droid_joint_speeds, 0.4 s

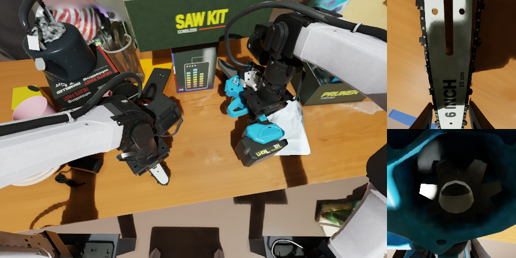R joints 18 115 102 -81 1 -3, 349 -183 127, -6 -2 -100, 38 -93 0, 40. L joints -40 98 64 -56 -4 -79, 233 121 58, 6 5 -100, 63 -78 -1, 42. Camera 62 -3 556, 49 1 -87, 1 -100 -1

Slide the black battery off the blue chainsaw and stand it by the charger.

[-0.01, -0.33, -0.37, 0.27, -0.02, -0.01, 1.00, 0.00, 0.05, 0.10, 0.01, 0.04, 1.15, 1.00]
